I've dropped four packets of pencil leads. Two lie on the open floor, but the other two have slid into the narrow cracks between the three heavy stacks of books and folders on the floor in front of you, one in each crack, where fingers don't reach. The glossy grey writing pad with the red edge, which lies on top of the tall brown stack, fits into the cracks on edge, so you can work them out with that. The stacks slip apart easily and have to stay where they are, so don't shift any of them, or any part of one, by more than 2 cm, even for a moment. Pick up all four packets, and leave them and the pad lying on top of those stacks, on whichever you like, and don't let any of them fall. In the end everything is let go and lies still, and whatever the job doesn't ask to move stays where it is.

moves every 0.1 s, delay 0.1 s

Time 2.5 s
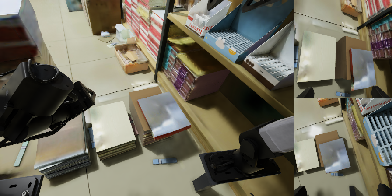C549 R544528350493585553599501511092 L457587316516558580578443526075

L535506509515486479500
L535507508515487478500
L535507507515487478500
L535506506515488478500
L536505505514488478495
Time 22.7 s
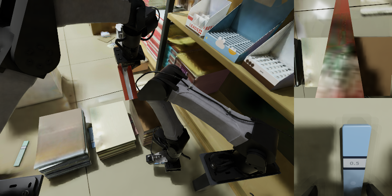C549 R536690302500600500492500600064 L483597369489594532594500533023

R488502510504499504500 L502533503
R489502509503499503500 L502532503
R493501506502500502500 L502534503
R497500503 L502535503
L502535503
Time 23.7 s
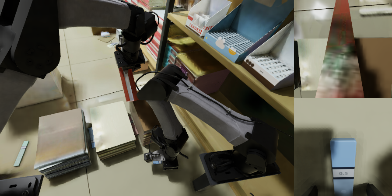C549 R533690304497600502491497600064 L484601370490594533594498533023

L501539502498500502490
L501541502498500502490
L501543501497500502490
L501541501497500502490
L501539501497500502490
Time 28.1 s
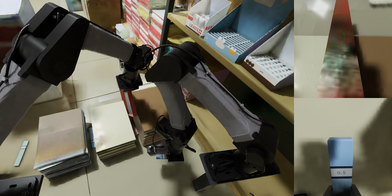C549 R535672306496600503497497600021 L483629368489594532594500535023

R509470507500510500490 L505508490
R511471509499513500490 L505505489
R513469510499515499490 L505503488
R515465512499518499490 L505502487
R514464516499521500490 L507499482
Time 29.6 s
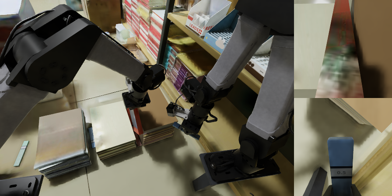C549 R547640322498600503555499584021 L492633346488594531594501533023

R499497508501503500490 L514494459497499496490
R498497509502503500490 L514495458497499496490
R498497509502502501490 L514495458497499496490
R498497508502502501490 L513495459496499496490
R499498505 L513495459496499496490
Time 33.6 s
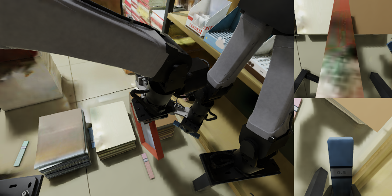C549 R547639324498600504557498582021 L504598312494597525594497534023

L499504498
L500504499
L500503500
L500503500
L500503500
L500503500
L500503500
L500503500
L500503500
L500503500
L500503500
L500503500
L500503500
L500503500
L500503500
L490498503
L480494505501500501490
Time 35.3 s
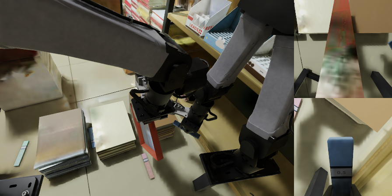C549 R547639324498600504557498582021 L504598311494597524594498533023

L469491510
L464482514503501500490
R489500502500503500490 L466477519505502497490
R478499504500506500490 L469479522506503496490
R466499506500510500490 L470484523506504497490
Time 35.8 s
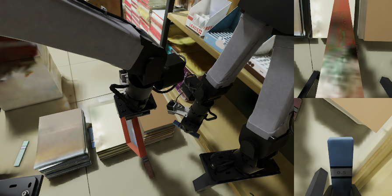C549 R546639325498600505558498581021 L490598314489597522593503536023

R461501503499512499490 L469489524506504498490
R462503498497515498490 L468491524506504499490
R465506494495517497490 L467490524506504499490
R467506494494518497490 L468488525507504499490
R467507495494518497490 L468488526508504499490
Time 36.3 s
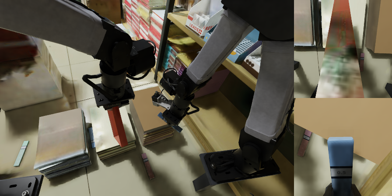C549 R527636331495599509567497575021 L475597321489597522593502536023

R467507495495518497490 L468488527508505499490
R466507494495517496490 L468489527508505499490
R467507493495517496490 L467490527508505499490
R467508495495517496490 L467490527508505500490
R468509495495516496490 L468489527508505499490
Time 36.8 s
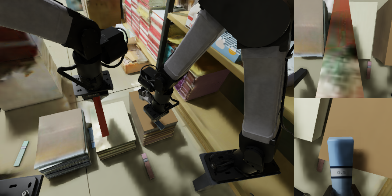C549 R510636335495599508579499561021 L459596328488597523593503536023

R469511495495516495490 L469489528508505499490
R469515494495515495490 L469489528508505499490
R469518493495514495490 L470489528508505499490
R471524493495512495490 L470490528508505499490
R472528493495511495490 L471490528509505499490
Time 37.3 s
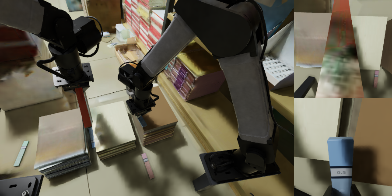C549 R493637339495600508588501548021 L444596336487596524593503537023

R474532492496510495490 L474498528509505498490
R474535492496509495490 L478505529509506498490
R477539491496507495490 L488512526508506498490
R478542492496507495490 L497517525508505497490
R490533490496505495490 L505515521507505497490
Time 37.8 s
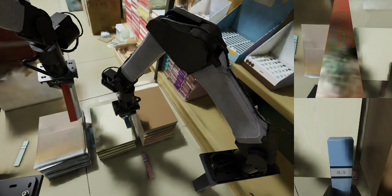C549 R478645342496600507592501538021 L431598341486595527593503536023

R497534488496504495490 L507512517505504497490
R502535487497502496490 L507506514505503498490
R500538488497502496490 L506502514505502498490
R501533487497501497490 L505502513505502498490
R499529489 L505502512505502498490
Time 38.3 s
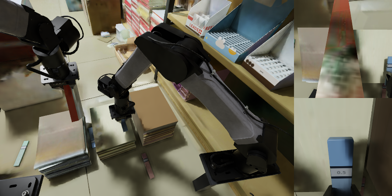C549 R476654342499600505594499534021 L431601343487595529594502534023

R498526490 L505502511504502498490
R497526492 L504501508503501498490
R498527491 L502501505
R499525490 L501500502
R498523491
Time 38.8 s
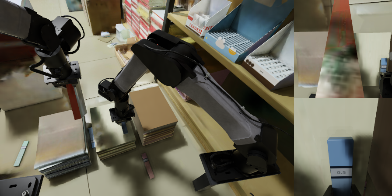C549 R476659341500600505594499534021 L433602346489594532595499533023

R497523491
R497524491
R498523491
R499521490
R499518490
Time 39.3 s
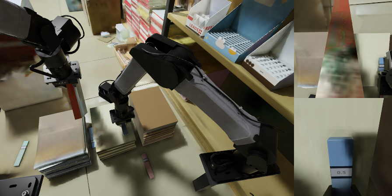C549 R476662342500600505594499534021 L433602346490594532595499533023

R498516490
R499516490
R499516490
R500514491
R500509494
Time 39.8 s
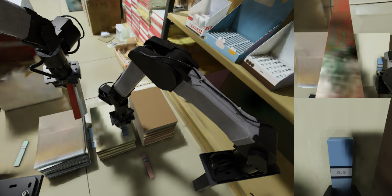C549 R476665340500600505594498534021 L433602346490594532595499533023

R498503499
R497499502
R498498502
hold
R502500499
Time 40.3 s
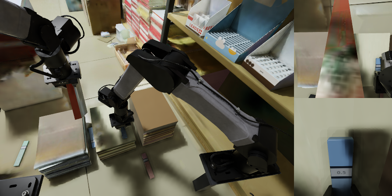C549 R475666339499600504594499534021 L433602346490594532595499533023

R502500499
R502500500
R502500499
hold
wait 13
R500499501500500500524
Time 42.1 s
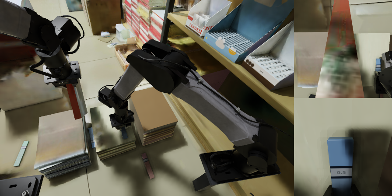C549 R475667339500600504594499534021 L433602346490594532595499533023

R500499501500500500524
R500499501500500500516
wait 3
R500486500
R500473499
R505463490501499500500
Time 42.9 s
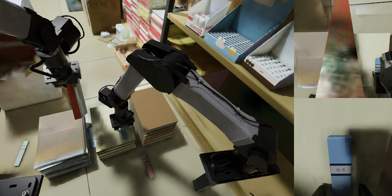C549 R476667338501600503594498534043 L433602346490594532595499533023

R504452484503499502500
R503457477505499504505
R500470472507500505505
R501483470508500506506
R503490471509501506500
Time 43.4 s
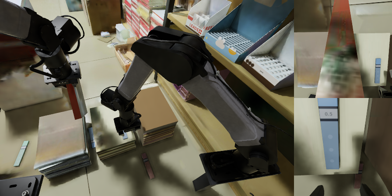C549 R484657326503600502593496536048 L433602346490594532595499533023

R502489475510502507505
R497486478511502509500
R493485479511502510505
R494486478511502510500
R496490478511502509500
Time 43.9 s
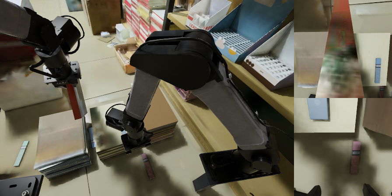C549 R494657309504600505592494538056 L433602346490594532595499533023

R500492477511503509500
R503497480510503509505
R504501482510503510505
R505507489509504510500
R506512493509503510500
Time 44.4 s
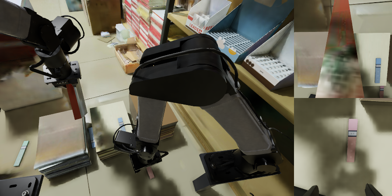C549 R504658296502599511592494539061 L433602346490594532595499533023

R509521498508503509500
R515529501508503506500
R510523503507502505500
R502520506506502506500
R494518507506501507500
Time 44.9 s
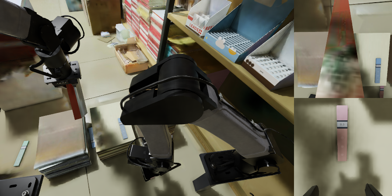C549 R512666292499599515593495537061 L433602346490594532595499533023

R496521507506501505500
R499519507505501504500
R494516507505501504500
R491512508505500504500
R490511508505500504500
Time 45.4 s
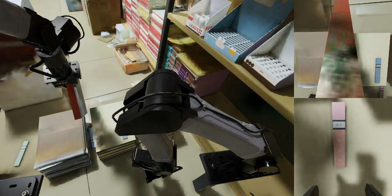C549 R514673292497599516593497536061 L433602346490594532595499533023

R493511508505500503500
R496511508504500502500
R497511508504500501500
R496509508504500501500
R496506507504500501500
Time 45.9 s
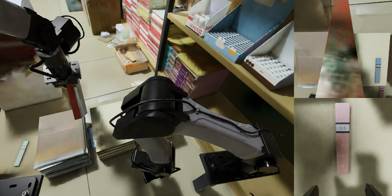C549 R512677293495599516593499536061 L433602346490594532595499533023

R498504507504500501500
R498503507504500501500
R499503507504500501500
R499503507504500501500
R500502506504500501500
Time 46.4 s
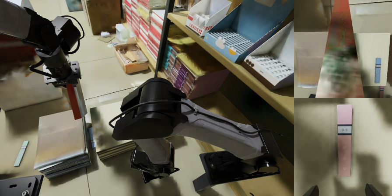C549 R512677293495598517593499536061 L433602346490594532595499533023

R498501505
R498500503
R498500501
hold
hold
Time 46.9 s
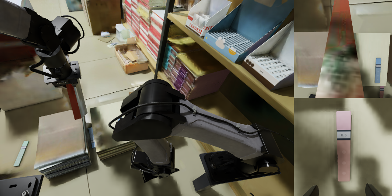C549 R511678295493598520593499536061 L433602346490594532595499533023

hold
R501503500 L500503501
R501506500 L501506502
R501507501 L501507502
R500507501 L501510503
R499507502 L501512504
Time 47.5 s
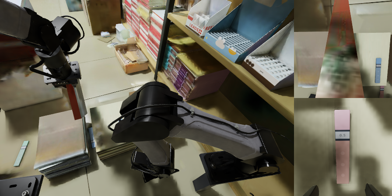C549 R512680295494598520593498536061 L432602345490594532595499533023

R499506502 L501513505
R500506502499500500500 L502515506
R499507503 L502515507
R500506502 L502514508
R501507502 L503514508
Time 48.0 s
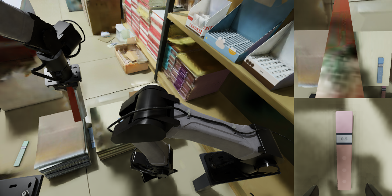C549 R511683296493598521593499536061 L432605345489595531595500533023

R501507501 L503514508
R499507501 L502514507
R499507501 L502514507
R499507501 L502515507
R500506501 L502514507
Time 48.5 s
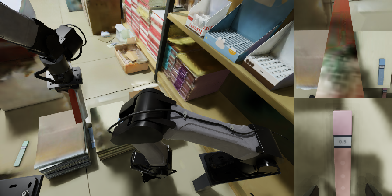C549 R511685296494598521593499536061 L432608345489595531595500533023

R501507501 L502514507
R500507501 L502515507
R499507500 L502514507
R499506500 L502513507
R500505500 L502511506
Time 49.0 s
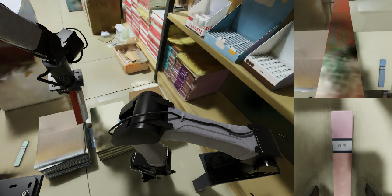C549 R511688296494598521593498536061 L432611346489595531595500533023

R500503500 L502507506
L502506506
L502506506
L501506504
L501504503
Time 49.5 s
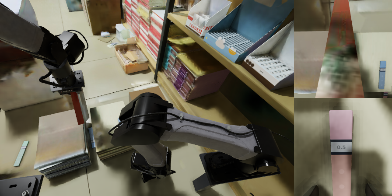C549 R511689297494598521593498536061 L433612347490594532595500533023

L500501502
R499500498 L500500501
R499500498
R499500498
hold
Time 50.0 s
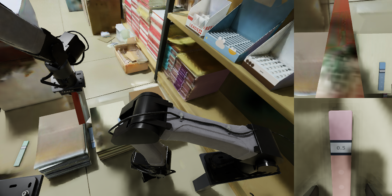C549 R511689297494598520593498536061 L433613347490594532595499532023

hold
hold
hold
R500500500500500500460 L499511500
R500500500500500500460 L499522501
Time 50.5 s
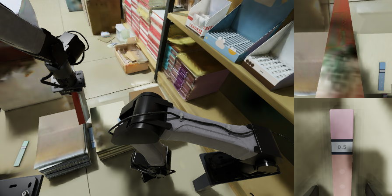C549 R511689296494598519593499536052 L433613347490594533595499532023

R500500500500500500470 L499533501
R500500500500500500490 L498538501501499501490
R500500500500500500491 L498533503
R500500500500501500491 L499526507504499500490
R499500500500501500491 L500517507504499500490
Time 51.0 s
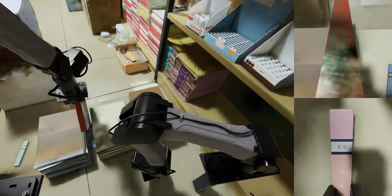C549 R511689296494598519593499536021 L433627346489595530595501532023

L500513506504499500490
R500488498 L501508502503499500490
R501476497 L501505498
R502461496 L501502495
R496450496 L502501494
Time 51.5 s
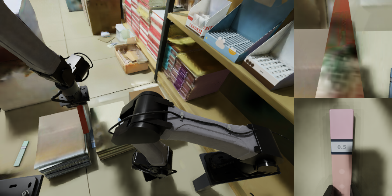C549 R513687296495598519593497536021 L433631346490594532595499533023

R490451497 L502500495
R493452497 L503498495
R500453496 L505497494
R506450495500501497490 L505497491
R506464496500501497490 L505496494
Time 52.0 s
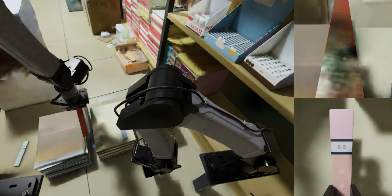C549 R511669296491598519594501535021 L433633344490594531594499534023

R505464497500501497490 L504494493
R507462499500501496490 L505494490
R509453499500501496490 L506494487
R506463500501501497490 L506494489
R504468508501501496490 L507494483
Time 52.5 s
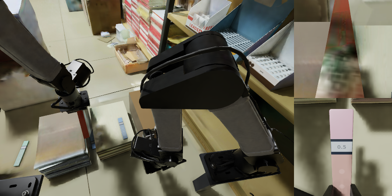C549 R509654296490598519594502535021 L434633342489594533594499534023

R505470515501501495490 L509494477
R504472517501501495490 L509494477
R495475524501500497490 L511494474497500499490
R491481528501498497490 L511493473
R488486534501497497490 L513494465
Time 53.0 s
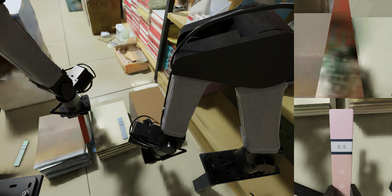C549 R508645302492598520595501532021 L436633336489594533594499534023

R484488536500497498490 L514494461497500499490
R482489536500496498490 L515494461
R482492535500495498490 L514493462
R487496533499495496490 L514493462498498499490
R491500531498496495490 L513493463498497499490
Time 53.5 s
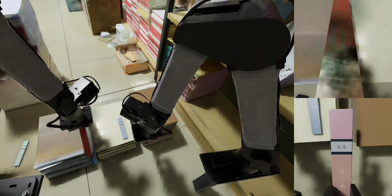C549 R499641319490597523595502531021 L442634322490595531595500532023

R492502530497496494490 L512493464498497499490
R491502529497496495490 L510494462498497499490
R486503528497496496490 L509494460497497500490
R484505526497496496490 L508494460497497500490
R479508521497497496490 L508494461497496501490
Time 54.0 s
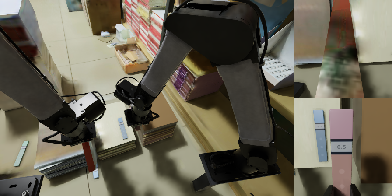C549 R491641334491597523595502532021 L448633309493595530595498531023

R476510516497497496490 L508494461498496501490
R473512509497498496490 L508495461498496501490
R471514504497498496490 L507494461498496501490
R469516498497498495490 L506494463498496500490
R468516493497499496490 L505494465497496500490
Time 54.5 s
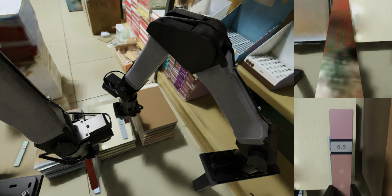C549 R478645343490597523594502533021 L454633295493596529595498531023

R467518489497499496490 L504494468497496500490
R469520489498500496490 L503493471497496501490
R477527491498501496490 L501485477498497501490
R484534492498502496490 L499476482498497501490
R495533492498502495490 L495463492498497502490
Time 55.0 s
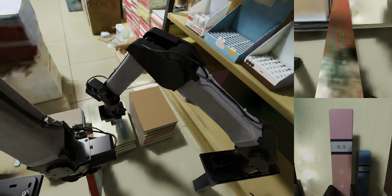C549 R463653343489597522593502535021 L458632285495596527595496532023

R501529492498502495490 L493455499499498503490
R503520492499501496490 L492456503499499504490
R500512494 L493456505500500505490
R498509495 L490459504499501507490
R497507495 L483464501498502510490
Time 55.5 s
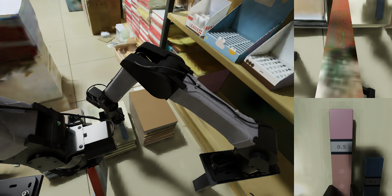C549 R463663342493598520594500534021 L462616287501596528593489535023

R497507495 L479469499498502511490
R498507495 L479473498498502511490
R497505495 L481480497498502510490
R497504495 L484481498499503509490
R496503496 L486481499499502507490
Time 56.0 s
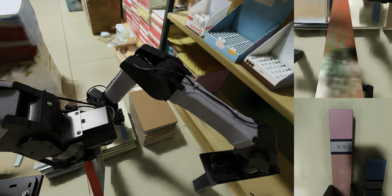C549 R463664342494598520594499534021 L461610287497596527593493535023

R496503496 L488479500499502506490
R498502496 L489479501500502506490
R500501498 L489479500500502506490
L489480499499502506490
R503501502 L488481499499502506490
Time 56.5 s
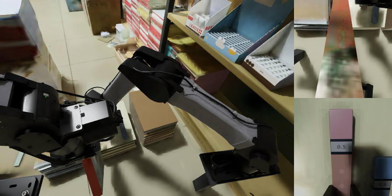C549 R461665341493598520594500535021 L461606288497596527593494535023

R503501501 L488484499500502506490
R503500501 L488487498500502506490
R502500500 L488488498500502506490
R502500500 L488488498500502505490
R502500500 L489488499500502505490
